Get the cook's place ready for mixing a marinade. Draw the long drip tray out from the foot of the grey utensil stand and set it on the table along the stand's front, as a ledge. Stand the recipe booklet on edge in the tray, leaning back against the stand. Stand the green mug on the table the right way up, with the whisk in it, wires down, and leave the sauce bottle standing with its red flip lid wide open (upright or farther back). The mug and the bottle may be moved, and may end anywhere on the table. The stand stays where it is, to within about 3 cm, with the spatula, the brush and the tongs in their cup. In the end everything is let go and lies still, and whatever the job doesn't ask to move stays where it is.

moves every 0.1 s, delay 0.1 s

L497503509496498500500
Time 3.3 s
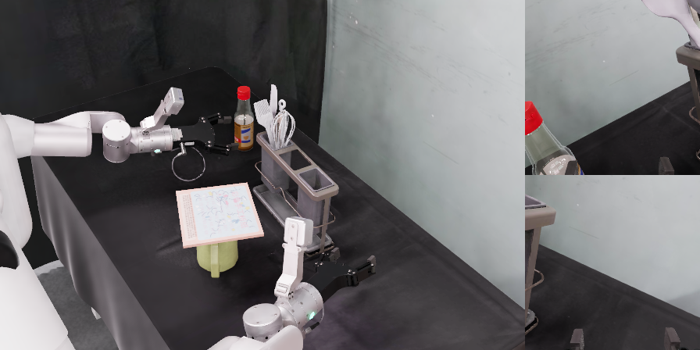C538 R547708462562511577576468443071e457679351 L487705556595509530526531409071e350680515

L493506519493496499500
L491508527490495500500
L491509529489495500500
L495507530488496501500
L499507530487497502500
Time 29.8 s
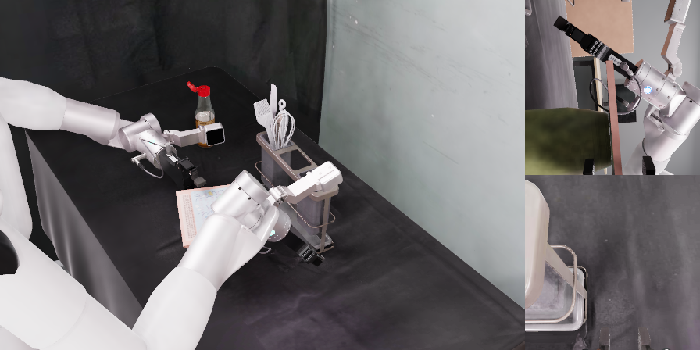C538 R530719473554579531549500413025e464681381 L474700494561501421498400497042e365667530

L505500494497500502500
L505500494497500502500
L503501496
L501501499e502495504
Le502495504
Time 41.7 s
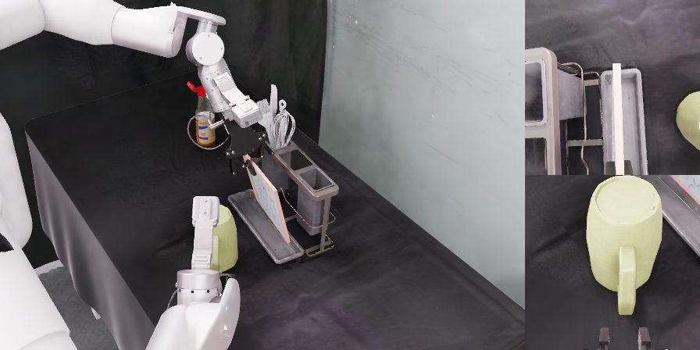C538 R481716456500564576600500500025e468653330 L502691500539588473414524454006e400622536

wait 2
R501504507500500500509 L500505499500499500494
R502509513500500500509 L500509498
R501507511500500501506 L499508498
R501506509 L499507498500499500494
R501506509 L500508498
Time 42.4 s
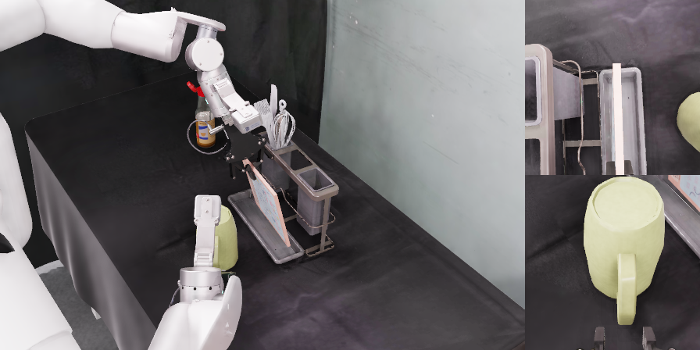C538 R482718459500565576600500501034e469656332 L502694500539588474415524453006e400624536

R500506508 L499507498
R500505506 L500505499
R500505506 L500505499
R499505506 L500506500
R499505507 L500506500
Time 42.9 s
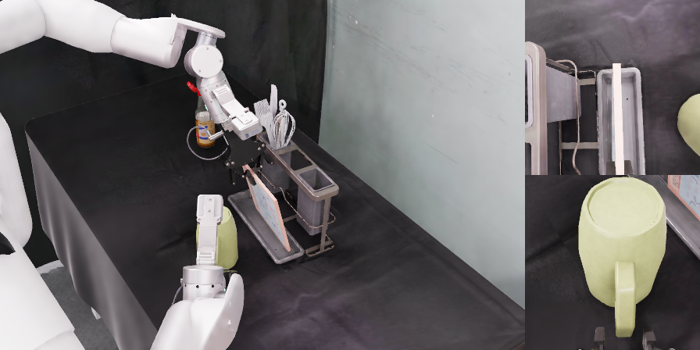C538 R482721462500565576600500501034e469659335 L501697500540588474415524453006e400625536

R500505507 L501506500
R500505506 L500506499
R499503503 L500504500
hold
hold
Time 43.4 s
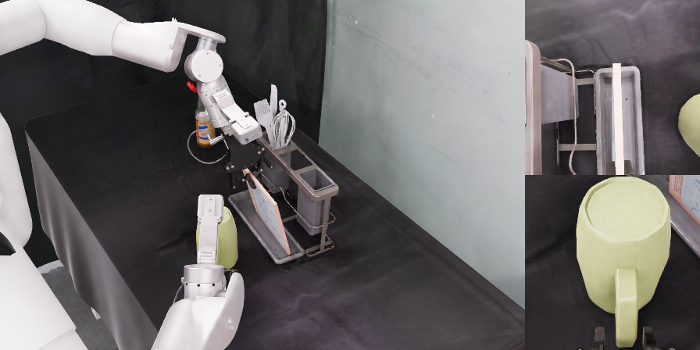C538 R482723464500565576600500501034e469661338 L501699500540588474415525453006e400626536

hold
R499500501501500500467 L501498502504499493540
R500500500501500500467 L503495503508499486540
R500501500500500500478 L501492502508500484540
R500501499500500500486 L502491501508501484527
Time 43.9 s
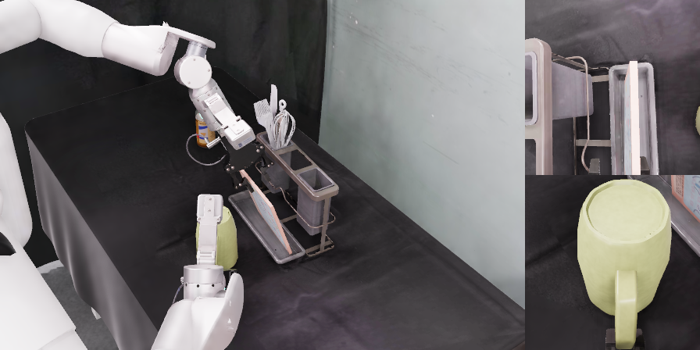C538 R482723465500564577600500501015e469661337 L503698501551584481420539455039e396628538

R500496499500500500486 L502491501508501485514
R500492499500500500486 L502491500508500485506
R501488500501502504490 L503493501504500492500
R503485502503504507490 L503497501
R504485503505505510490 L510496505
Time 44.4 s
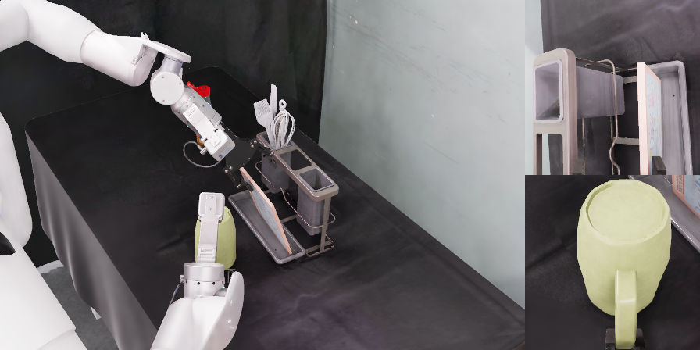C538 R481721464498564577600505499015e469661337 L505694502568573490430560461059e389630541

R503487502505506512490 L513496507
R504487502505506512490 L515496508
R504486502505506512490 L515496508
R504486501506506513490 L515497508
R504487501506506513490 L515497508
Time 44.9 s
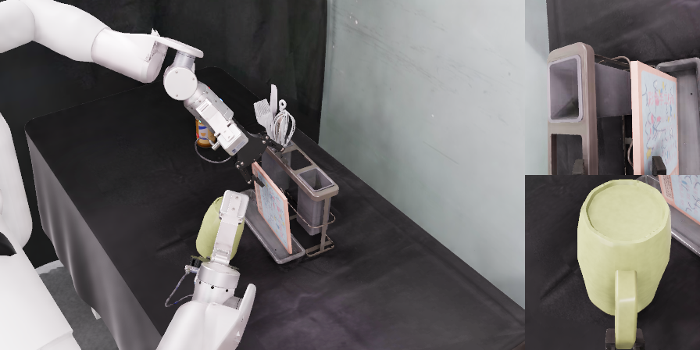C538 R482716464492557581596527490015e467661335 L510694505568573490430560461059e393629540

R505488501505506512490 L515497508
R505487501505506512490 L515496508
R504486501506507513490 L500486506
R504486501506507513490 L484475505
R505487501505506512490 L474476498494501497500
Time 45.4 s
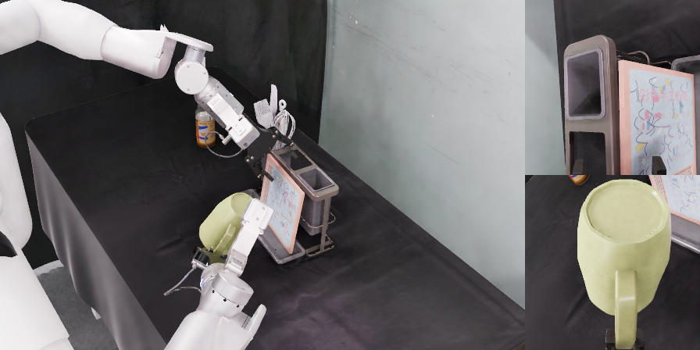C538 R482711464488548587584551483015e465661334 L513691509568573490430560461059e394629539

R506487501506506512490 L471483491488501495500
R505486501506506513490 L474491491484501495500
R505487501506506513490 L480492492482502495500
R505486501506506513490 L484493496481502495500e471519505
R505486501506506513490 L486494498481501495500e474519502
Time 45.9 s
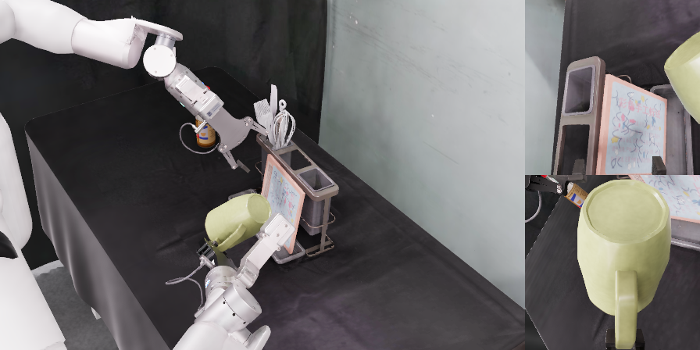C538 R484706464487538591568571480015e463662332 L502684505573562471433554449059e379631545

R505485502506505513490 L487496498481501496500
R505485502506505513490 L489496500481501496500
R505485502507506513490 L490496501481501495500
R504485502507506513490 L491497502481501495500
R504485502506506513490 L491498501482501496500
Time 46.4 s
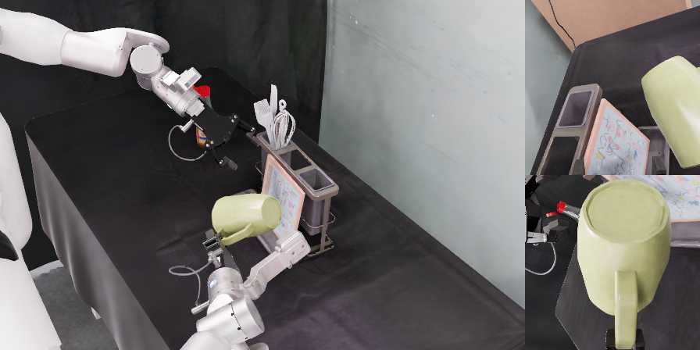C538 R485701464488527596546587481015e460664331 L496681502576542450435540435059e369639545

R505484502506505512490 L492498502482501496500
R504483503506505512490 L493499501481501496500
R503482504506505513490 L494500502481500496500
R502481506506505513490 L495500501481500496500
R501479507506505513490 L495500502481501496500
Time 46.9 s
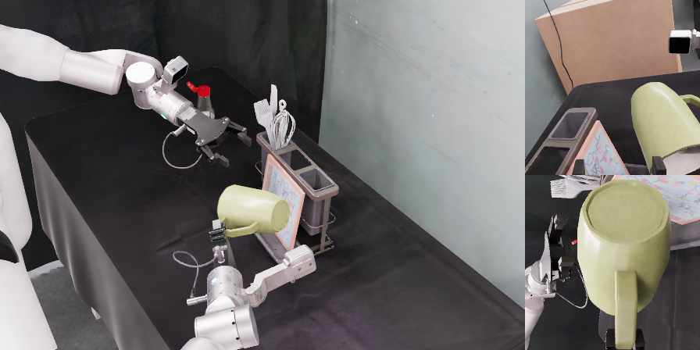C538 R486695465492516598522596486015e457665331 L492680502577516438436521426059e367646543

R499477509506505513490 L496501502481501496500
R498476510507505513490 L497502502481500496500
R496475512506505512490 L498503502482500496500
R496477512505504511490 L499503502484500496500
R496479509505503508490 L500502502489500497500
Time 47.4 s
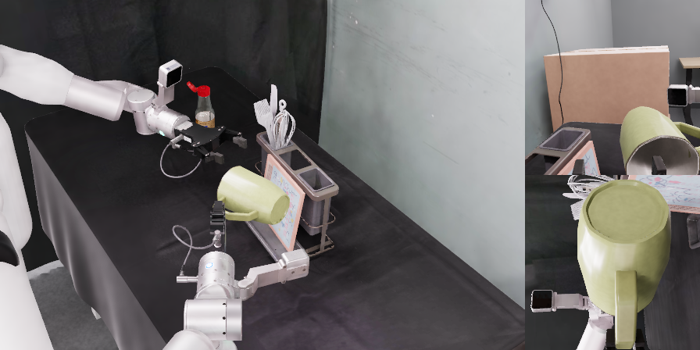C538 R485686470497507600498600493015e454669332 L490680503576489436436500423059e369655538

R498484508504503505490 L501502502492500498500
R498486507503502504490e491510506 L501500503493500498500
R497486507503501504490e490510506 L501501502494500498500
R498486506503502504490 L501501502495500499500
R499488505502502503490 L501500501496500499500
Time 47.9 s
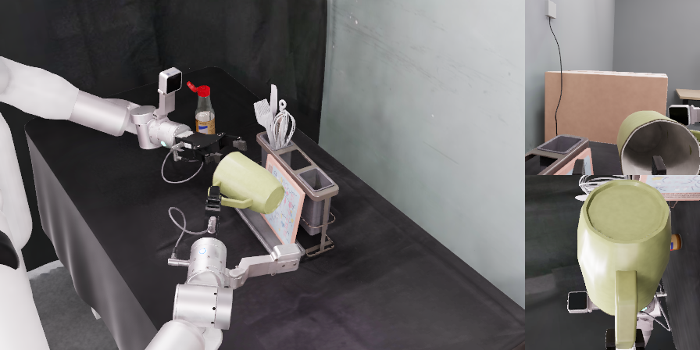C538 R483681473500503600488599497015e451673335 L490681503575478438435492424059e371660535

R499489504502501502490 L501499501496500499500
R500489504502501502490 L501499501496500498500e502509493
R500489505502501502490e490509507 L501500502496500498500e502509493
R500490503e491509506 L501500502497499499500
R501492501 L501499501
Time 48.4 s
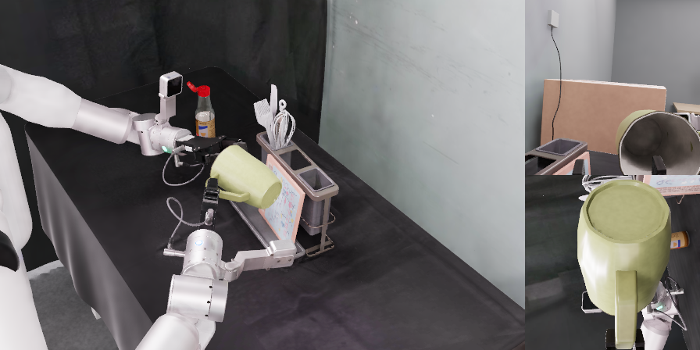C538 R482678475501502600483599499015e449675336 L490682504575473439435488425059e373663532

R502495500 L501498501
R501495500 L500498501
R502495500 L500498501
R502495500 L500498501
R501496500
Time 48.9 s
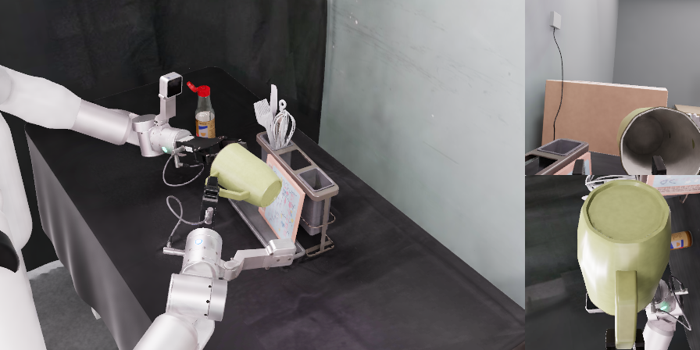C538 R482677475501501600483599499015e448676337 L490682504575472440435488425059e373664532

R501497501
R501498500
hold
hold
hold
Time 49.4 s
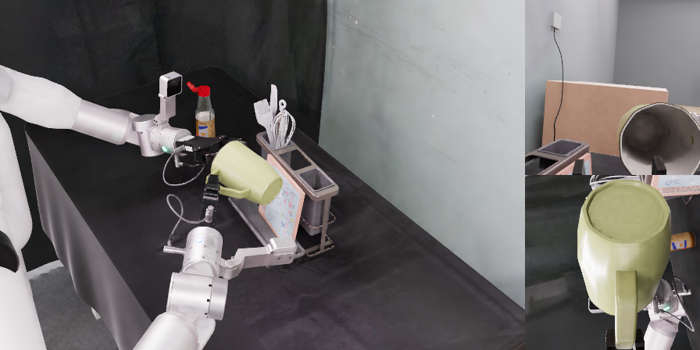C538 R482676475502500600483599500015e448676337 L490681504575472440435488425059e373664532

hold
L506498493500500500468
L511497488500500500468
L509497486500501500478
L507498489500501500495
L507499491
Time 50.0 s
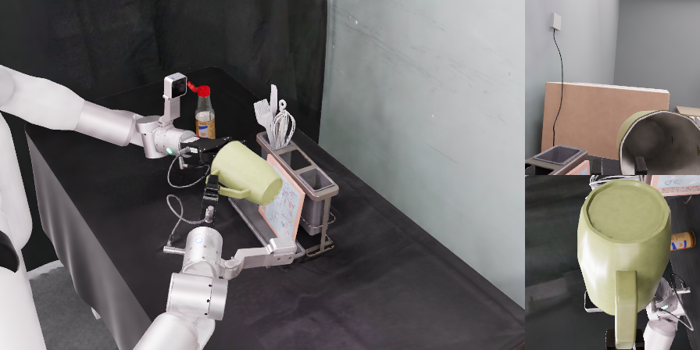C538 R482676475502500600483599500015e448676337 L493680501575472440436488424028e375664531

L507499491
L505500493
L505500494
L506499494
L506499494
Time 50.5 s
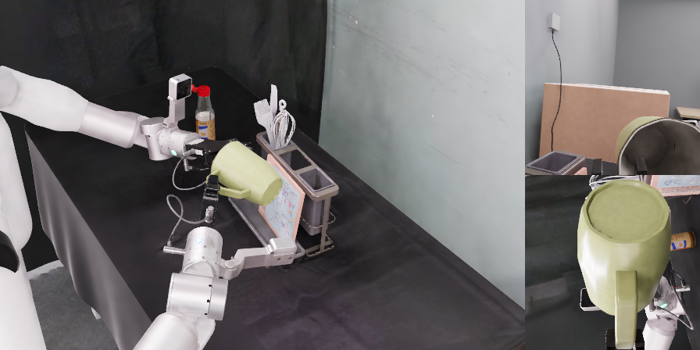C538 R482676475502500600483599500015e448676337 L496679498575472440435488425028e377664530

L505500495
L503501496
L502501497
L501502499
L500502499
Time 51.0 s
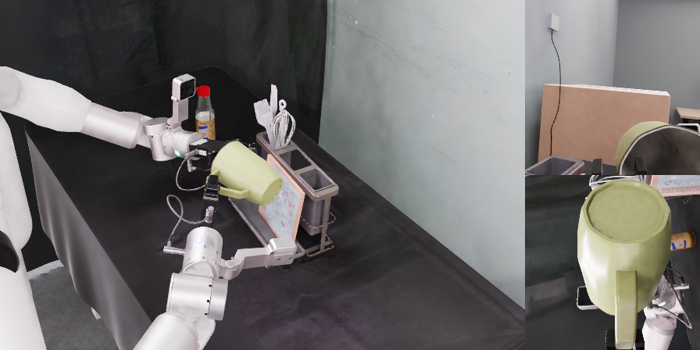C538 R482676475502500600483599500015e448676337 L498678496575472440435488425028e378664530

L500502499
L500502498
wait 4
L500500500500500500471
L500500500500500500471
L500500500500500500483
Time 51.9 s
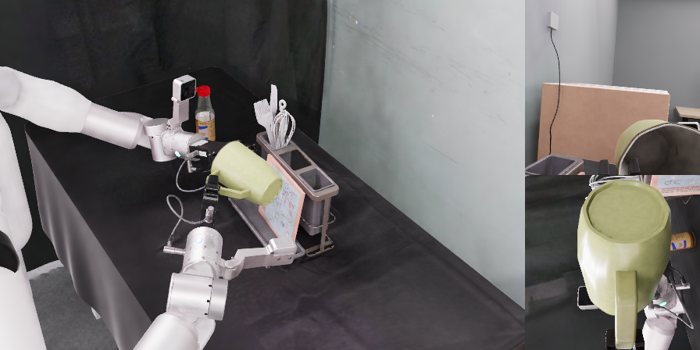C538 R482676475502500600483599500015e448676337 L498679496575472440435488425012e378664530

L500499502500499500493
L500499502500499500493
L500500502500500500493
hold
hold
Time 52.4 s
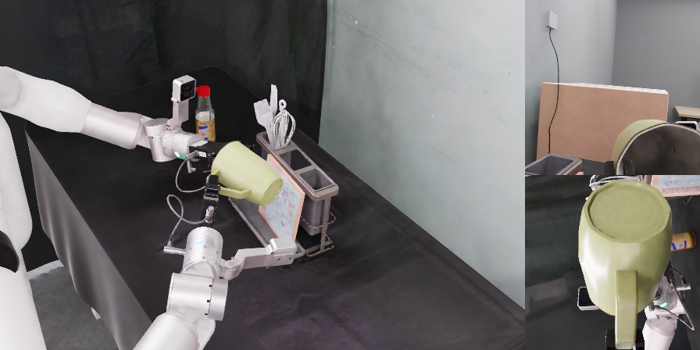C538 R482676475502500600483599500015e448676337 L498679496575472440435488425008e378664530

hold
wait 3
R499500501500500500540
R499500501500500500540
R500501500500500500539 L500498499
R500502500500501500520 L500497495
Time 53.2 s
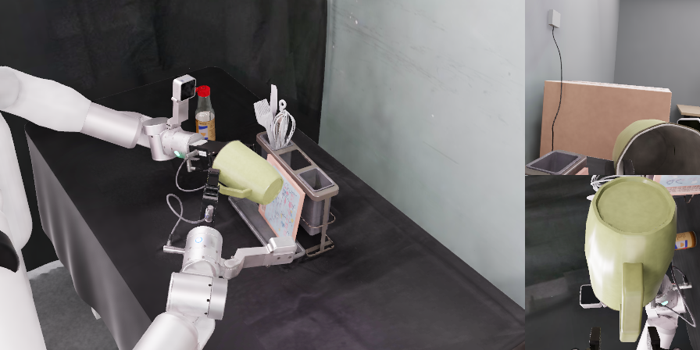C538 R482676475502500600484599500047e448676337 L498680497575473440436488424008e378664530

R500502500500501500507 L500497496
L500498497
L500499498
hold
hold
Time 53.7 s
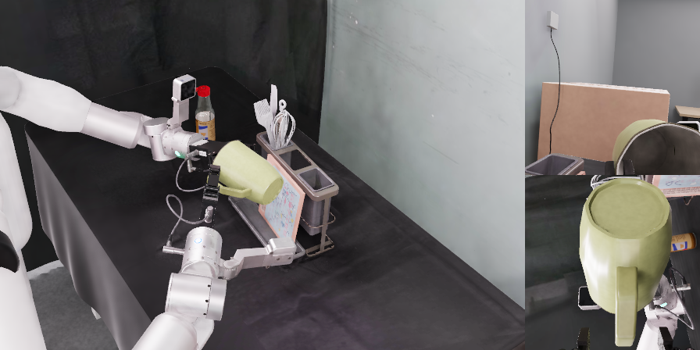C538 R482676475502500600484599501060e447675336 L498679496575472440435488425008e378664530

R500500485
R500500470
R501502477
R496501483496498493500 L497503503504499506493
R491497480493496487500e496484482 L493507505508498512493
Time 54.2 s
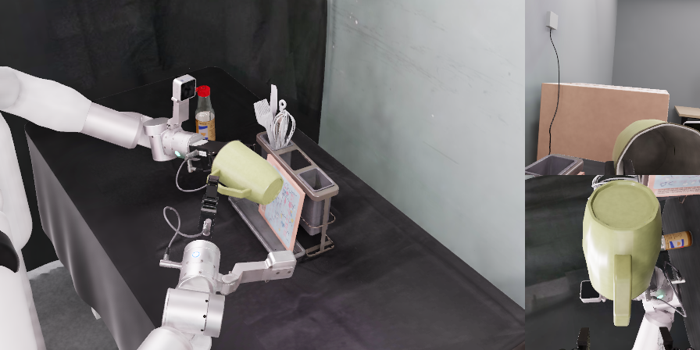C538 R481676468502500600485599500060e446671330 L498679496575474440435488425008e377663531

R494495483492496484500e500484484 L489506507510498514493
R498495490492496483500 L489505506510498513493
R503495498492496482500 L489505506510498513493
R507494503492496483500 L489505507509498513493
R510493509493495483500 L488504507509498513493
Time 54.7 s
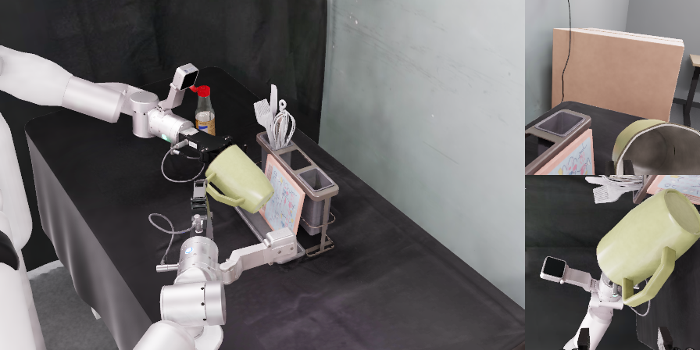C538 R480675463497514599513598486060e449664325 L494683499581503441442486420008e367654539

R512493513493495482500 L488504507510498513493
R515494517493496482500 L488504507510498513493
R516493520494495482500 L489504508510498513493
R517492523495495483500 L489504508510498513493
R520492524494496483500 L488504508510498513493
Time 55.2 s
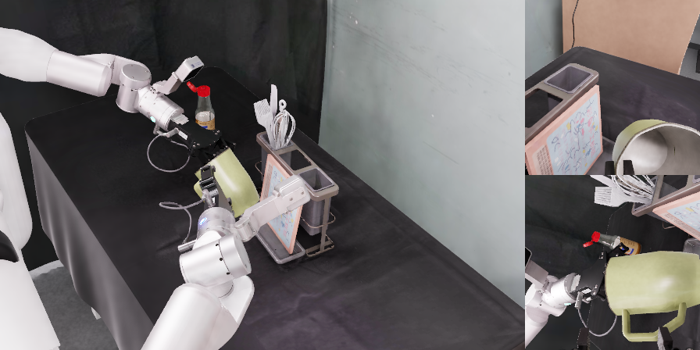C538 R486673470495528596544587477060e461665334 L488687503578533447449486415008e360644544

R520493526494496482500 L488505508510498513493
R520493528495495482500 L488505509510497513493
R519494529495495483500 L488505509510497513493
R521495529495496482500 L488505509510498513493
R520495529496495482500 L488505509510498513493
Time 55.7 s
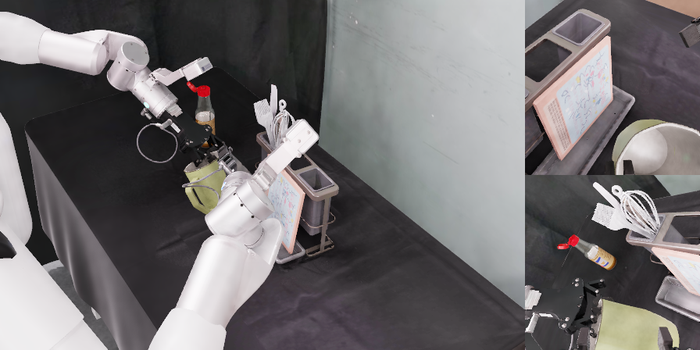C538 R495671483498540592570566473060e472667350 L481690508569560459456490411008e359638546

R518496530496495483500 L488506509510498513493
R518497530495496483500 L487508508509498513493
R517498529496495483500 L487509508509498514493e510499500
R517498528496495482500 L487512509510498514493e512499500
R516501527496496483500 L489513509509498512493
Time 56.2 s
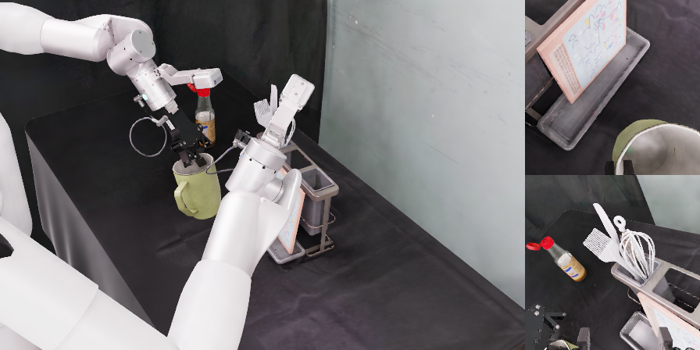C538 R505671498504547588589538476060e481663366 L474695513552581474462495408008e362635547

R508499517498498490500 L492509506506499507493
R507500513498498491500 L493511505504499506493
R509502513498498490500 L492515506505499507493
R507501514498498491500 L491516506505499507493e509492501
R506501510498499493500 L494512506504499505493e507489501
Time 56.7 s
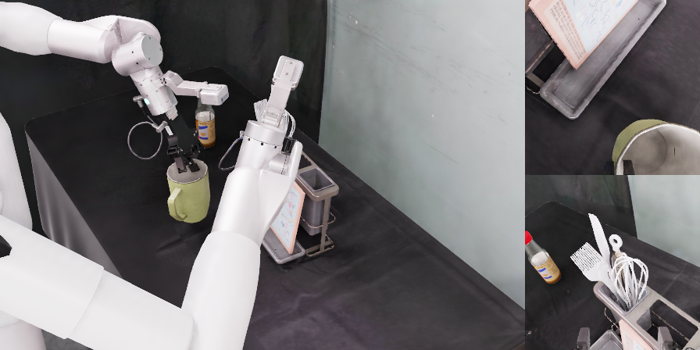C538 R509672506510549586596518479060e485659374 L470701515541590483464499407008e367634546

R505500509499499493500 L497508505503499503493
R504500508499499493500 L499506503
R503501507499499494500 L499506501
R503501507500499494500 L499507502e501493501
R504501507499499494500 L499507502e502491501
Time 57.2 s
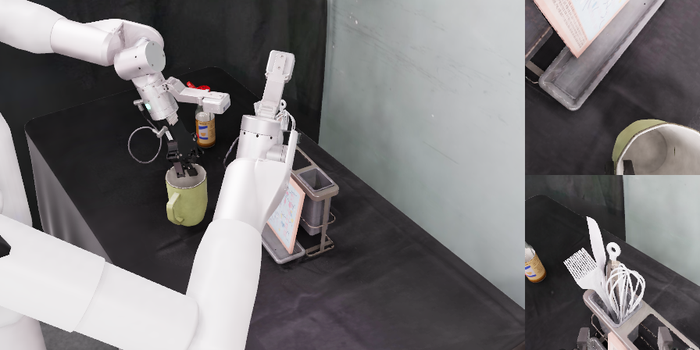C538 R511673510514550586598506480060e487656378 L469704516538591486465500406008e369632547

R503502507499499495500 L499505503
R502500505500499496500 L499503503
L499502502
L499502502
R502498500 L500501502
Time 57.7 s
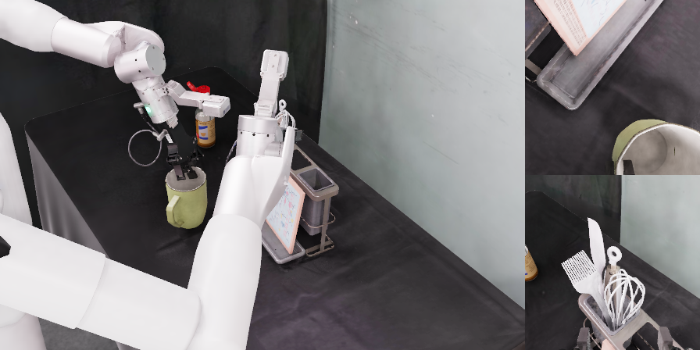C538 R512674513516549585598500482060e487655379 L469706516538592486465500406008e369630547

R502499500 L499501502
hold
hold
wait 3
R502505508 L500501500500500500521
R503510516 L500501500500500500521
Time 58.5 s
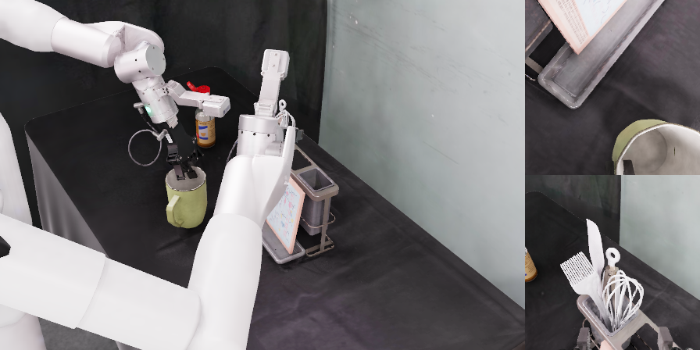C538 R512674513516549585598499482060e487655380 L469706517538592486465500406009e369630547

R501512519 L500500500500500500517
R502511518499500501500
R502509517 L497494501e498488502
R502508516 L495488502e495484502
R500505509 L497490504
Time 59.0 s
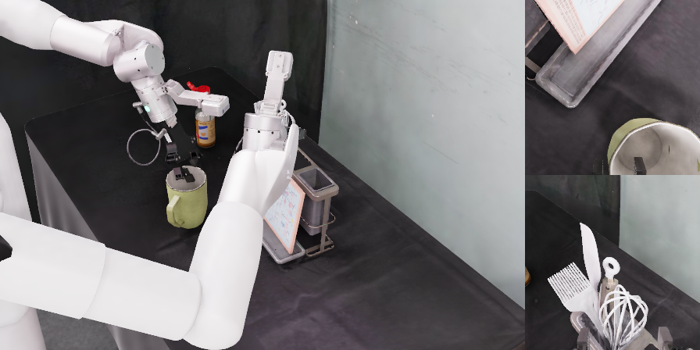C538 R514679521516550585598500481060e487655388 L468705517537592486465500406027e369628547

R500504507 L497492502
R501503508 L495492501
R500504508 L496491502
R500502504 L498494501e498488501
R500502504 L498494501e499487501
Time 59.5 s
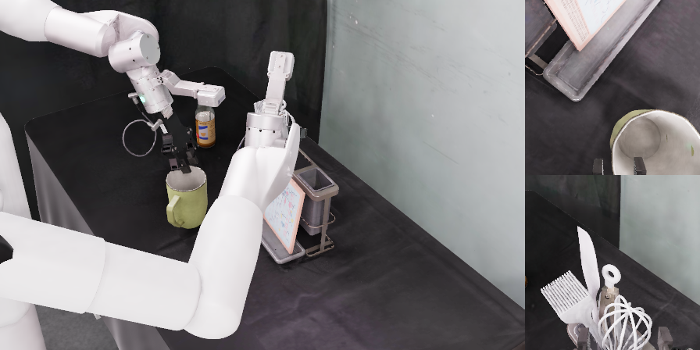C538 R515681525516550585598500481060e486655392 L466701517538592486465500406027e367625548

R500502505 L498494503
R499503506 L498493502
R500503506 L496494501
R500502505 L497495501
R499501503 L499497500e499491500
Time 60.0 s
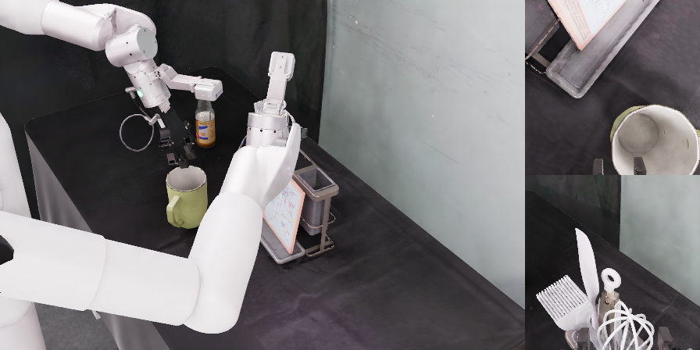C538 R515682527516550585598500481060e486655394 L465698518538592487465501406027e366621548

R499500502 Le500492500
hold
hold
hold
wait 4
R499500500500500500465 L500495499498501497506
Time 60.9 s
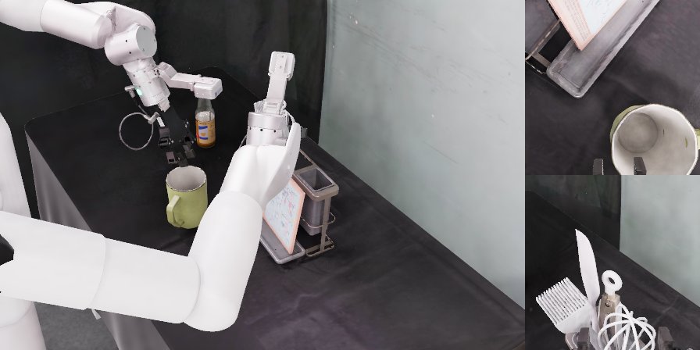C538 R515682528516550585598500481060e485654394 L465697518538592486465500406027e365619548

R500500500500500500465 L500489499497501494506
R500500500500500500476 L499487500497500492505
R500500500500500500481 L499486499497500492500
R500492500500500500482 L499486498496501492500
R500484500500500500482 L499485498496501492500
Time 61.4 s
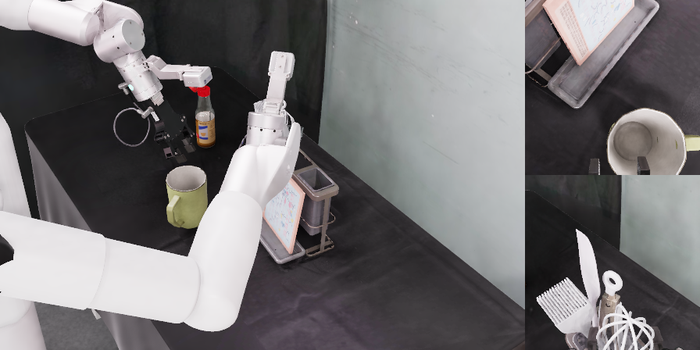C538 R515682528516550585598500482044e486654394 L465692517547586481463500407033e358619548

R501470500 L499486499496500492500
R502462500 L499486499497500492500
R503467500 L498491500498500495500
R503467499 L498491498497501495500
R502465499 L499490497497501493500
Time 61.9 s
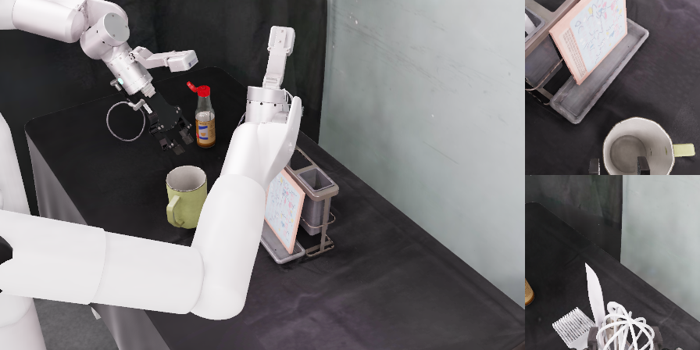C538 R514669528516551585598500482044e487650396 L464686516557579476462499407033e350620548

R502466500 L498492499498500494500
R501467501 L498492498497500495500
R500465500 L498490498497501494500
R501466501 L498492499498501495500
R497475488503502505490 L498491498497500494500
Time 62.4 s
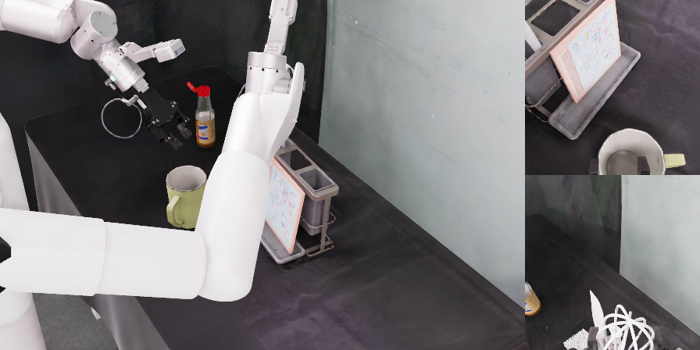C538 R515654528516551585598500482044e489645397 L464682515564571471461499408033e344621546

R492482474505503511490 L498489496496501492500
R497491479504502508490 L498494498497500495500
R499497483504503510490 L498494498498500496500
R497499481505504515490e499511480 L498490496497501493500
R500501478507504517490e499513475 L497488496496501492500
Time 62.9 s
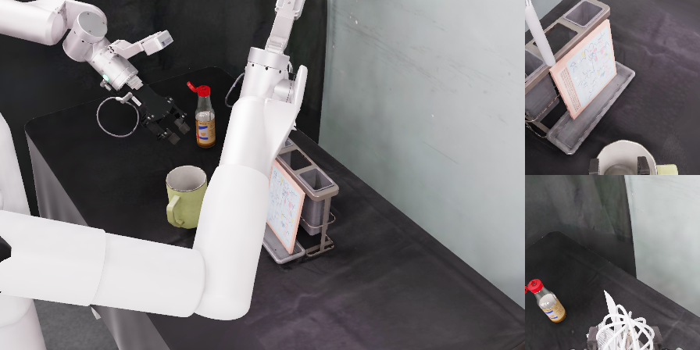C538 R511647520511546588596518479044e488650392 L463677513571562467460498409033e339622545

R503503479506505516490 L497490496496500492500
R500506481506505517490 L497490495496501492500
R499505482507504518490 L496491495496501492500
R501506481507504518490e493514477 L497492496496501492500
R502507481507504517490e494512476 L498493495496501492500
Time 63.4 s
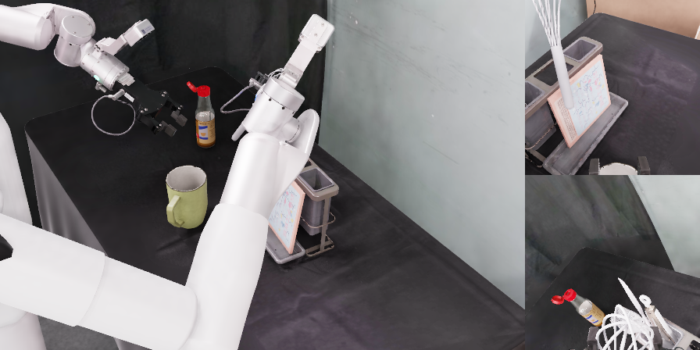C538 R510648511503537593584550477044e485658382 L463671510579548462458498409033e333622543

R502508482506504517490 L498493495496500492500
R500509483506504518490 L497492494496501493500
R501508483506504517490 L498493494496501493500
R501509482506504517490 L499493495496501492500
R501509482506504518490 L499494495496500492500
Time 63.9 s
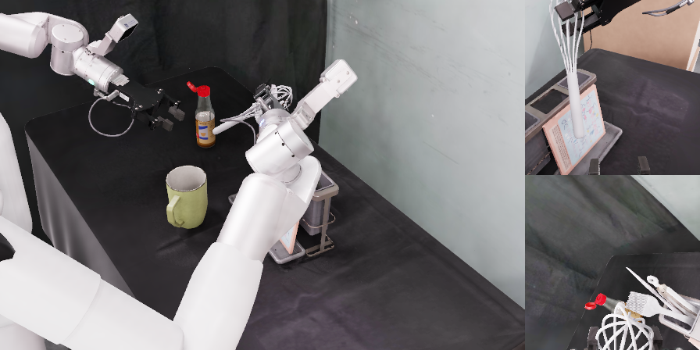C538 R509651503499526597563575480044e480666373 L463666507585532458456498410033e331623542

R500510483506504518490 L500494495496500492500
R500510483506504517490 L501494494496501493500
R499510483506504517490 L501495494496501493500
R498510482507503518490 L502495494496501492500
R497510482507503518490 L502496495496501492500
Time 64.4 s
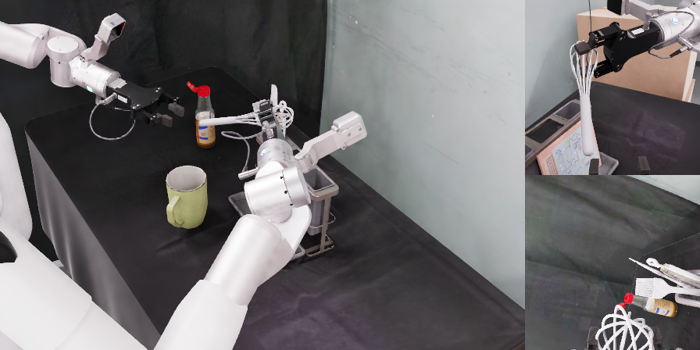C538 R508655495498514599534593488044e472673365 L463661504588516455454499411033e331624542

R497511482506503517490 L503496495496501493500
R496509484505503516490 L504497495497501494500
R498507488503502511490 L503499497498500496500
R497505490502502507490 L502500498498500497500
R497503491502501506490 L502500498499500497500
